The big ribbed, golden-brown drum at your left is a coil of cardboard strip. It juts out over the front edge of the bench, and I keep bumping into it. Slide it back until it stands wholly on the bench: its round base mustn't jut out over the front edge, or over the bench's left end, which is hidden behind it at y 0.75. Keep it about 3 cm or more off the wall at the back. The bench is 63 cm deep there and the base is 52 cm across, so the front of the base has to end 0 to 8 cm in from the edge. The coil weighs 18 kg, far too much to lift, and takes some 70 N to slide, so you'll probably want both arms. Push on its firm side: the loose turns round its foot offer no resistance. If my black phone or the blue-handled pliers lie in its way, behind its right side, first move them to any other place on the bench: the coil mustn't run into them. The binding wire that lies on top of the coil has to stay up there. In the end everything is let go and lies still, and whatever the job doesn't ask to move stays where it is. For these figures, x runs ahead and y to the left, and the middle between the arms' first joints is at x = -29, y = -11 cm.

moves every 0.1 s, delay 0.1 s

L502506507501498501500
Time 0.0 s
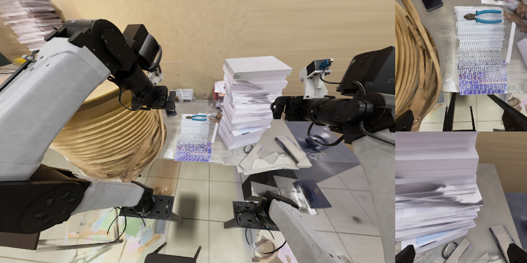C548 R576559331510551586599495491095 L466564338505588547600499491095

L504512514501497502500
L504525534503492503500
L503535551504488504500
L499541566507485504500
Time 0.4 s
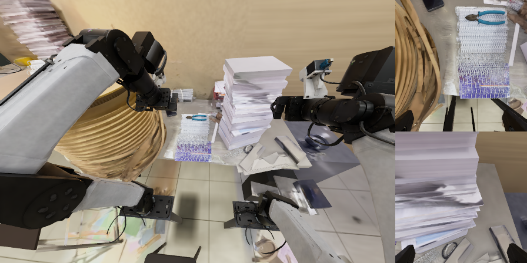C548 R576559331510551586599495491095 L467569342502588547600501494095

L494541574510484504500
L490538578513484503500
L486535580515484503500
L485534581515484503500
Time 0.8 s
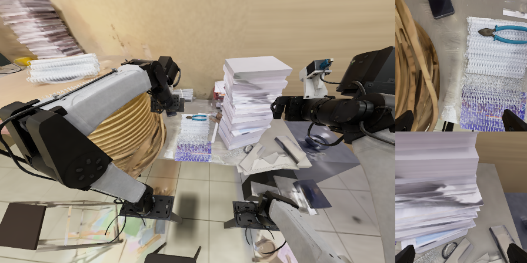C548 R576559331510551586599495491095 L466586362491587549600506506095

L484535580516485503500
L482536578516485502500
L480535578518485502500
L478533577518485501500
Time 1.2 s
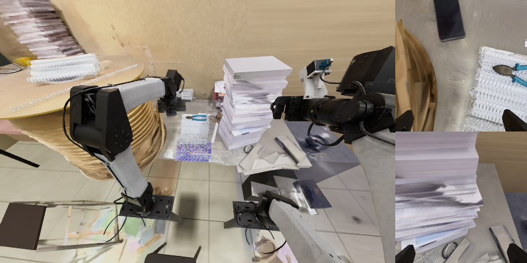C548 R576559331510551586599495491095 L462602384482582554598509520095

L477531578519486501500
L476522574520488499500
L474516569519490498500
L478506553516492498500
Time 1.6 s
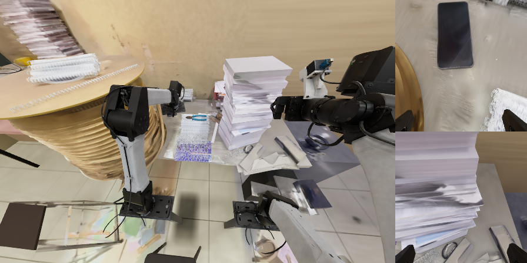C548 R576559331510551586599495491095 L456618404474576560595508531095

L482499541513494498500
L490494525510497499500
L496492516508498499500
L497493511505498499500
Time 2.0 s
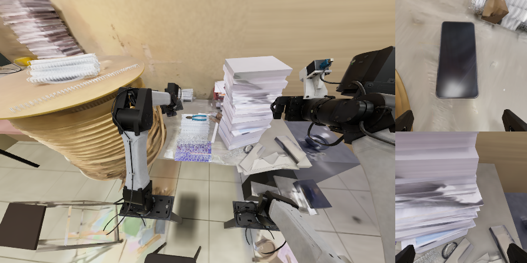C548 R576559331510551586599495491095 L451620415472570566593503536095

L497496508503499500500
L497497506
L497498506
L497498506
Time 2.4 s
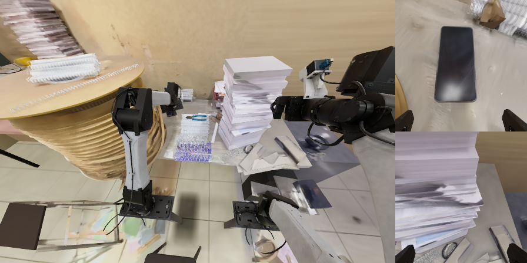C548 R576559331510551586599495491095 L451619416473569567593502536095

L497499504
L498500502
hold
hold
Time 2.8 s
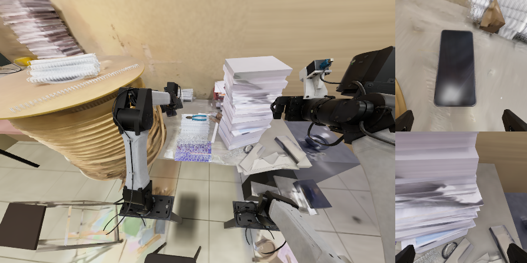C548 R576559331510551586599495491095 L450619417472568568593501537095

hold
L495510508
L490519516500499500500
L481535529
L476547537499499500500
L480542533
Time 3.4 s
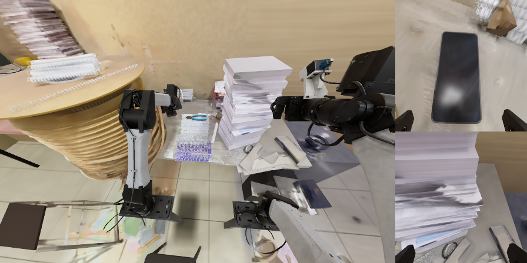C548 R576559331510551586599495491095 L448624422471568568592501539095

L488533525
L499518515500503499500
L504512512501503499500
L506512505499503499494
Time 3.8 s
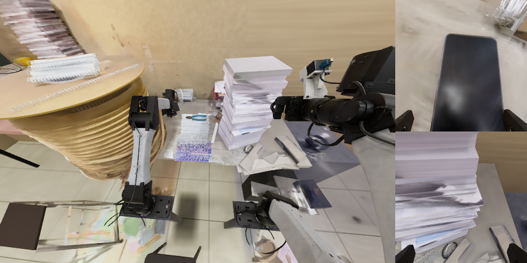C548 R576559331510551586599495491095 L440636431468567567591501542095

L505511500498503499494
L505511497497503500487
L504511496497503500487
L504511496497503500487
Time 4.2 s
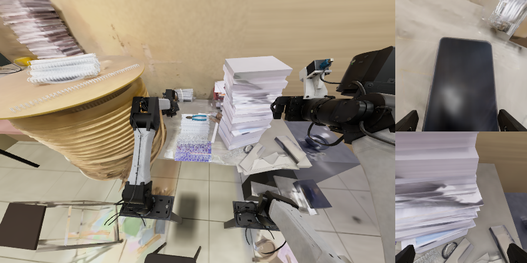C548 R576559331510551586599495491095 L441636434469566569591499541082

L503511495497503500487
L503511495496502500487
L503511495496502500487
L504511494496502499487
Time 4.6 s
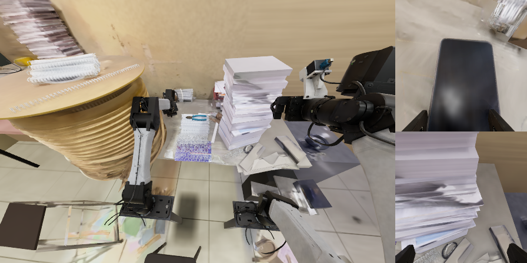C548 R576559331510551586599495491095 L440636434469565569591500541063

L504511494496501499487
L503511494496501499487
L502511493496501500487
L501511493495501500487
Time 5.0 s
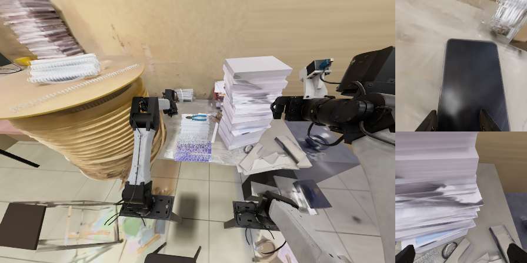C548 R576559331510551586599495491095 L440636434469565570591499541044

L501511493495501500487
L502511493495501500487
L503510494496501500487
L504510494496501500487
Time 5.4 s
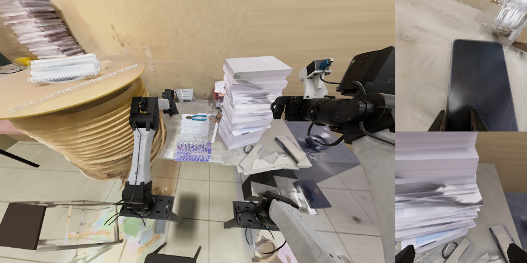C548 R576559331510551586599495491095 L439636434469564570591499541028

L504511494496501499487
L505511494496502499489
L506511494496502499492
L507511495496502498494
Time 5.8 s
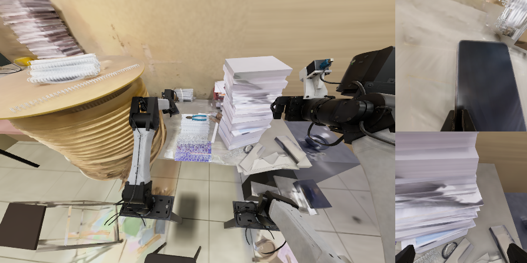C548 R576559331510551586599495491095 L438635434467564570591500542008

L507512495496502498495
L508512495496502498500
L508512495496502498500
L508512495496502498500
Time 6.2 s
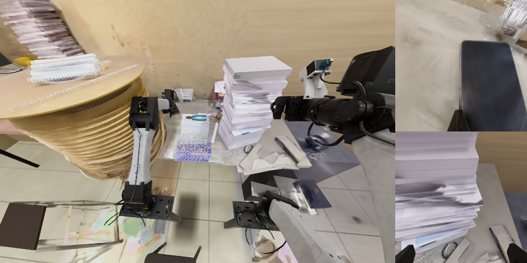C548 R576559331510551586599495491095 L438635434467564569591501542000

L508512495496502498500
L508503495496502498504
L508495495496502498500
L509483492496502498500
L509472490496502498500
L508472491497502499500
L505473495
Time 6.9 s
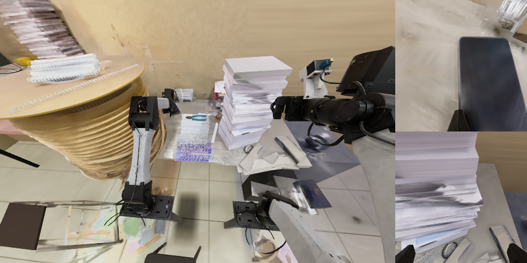C548 R576559331510551586599495491095 L440635432470568567592501540000

L501473500503499500500
L500472502505498500500
L499472503505498501500
L499472503505498501500
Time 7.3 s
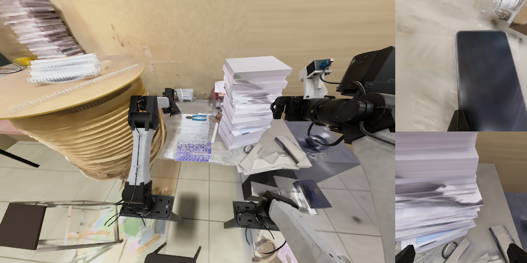C548 R576559331510551586599495491095 L441636431471570565592502539000

L498473505506498501500
L496474506507498501500
L494474509508497501500
L494475511508497501500
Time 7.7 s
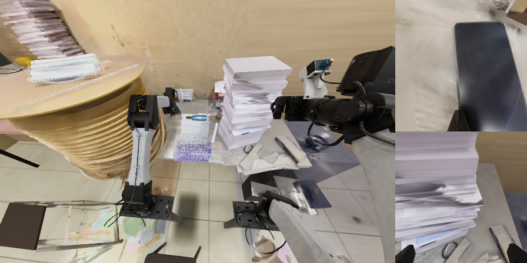C548 R576559331510551586599495491095 L442636428472573563593503537000

L494476512509497501500
L494476512508498501500
L495478512508498501500
L496483510506499501500
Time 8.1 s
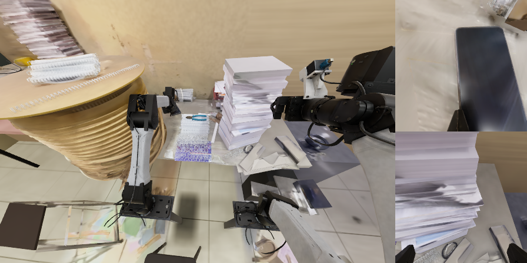C548 R576559331510551586599495491095 L442634428472572563592503538000

L497489508505499500500
L498496504
hold
hold
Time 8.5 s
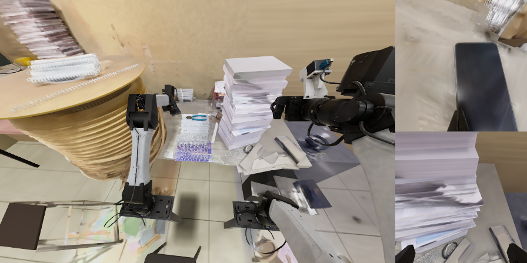C548 R576559331510551586599495491095 L442629431471568567592501539000

hold
L500502499
L500502499
L500502499
L501502499
L501502499
L500502499
L500502499
L502503500499500500540
L504503502499500500540
L506505505499498500540
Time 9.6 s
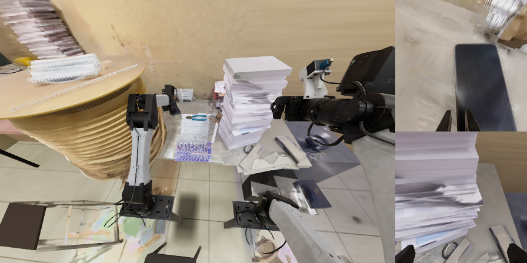C548 R576559331510551586599495491095 L442629431471568568592500539017

L508508508499497500540
L510517508498497501540
L513532505494497501528
L513544502491497501512
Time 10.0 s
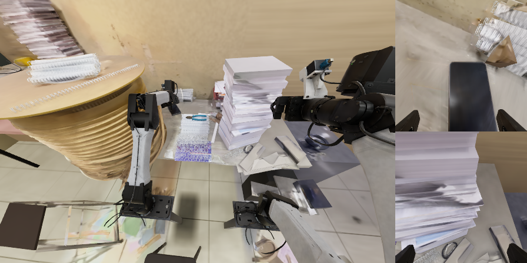C548 R576559331510551586599495491095 L443621436470563572591496541086

L511546501490496501500
L508541499491496502500
L506536499492496502500
L503540497493497502500
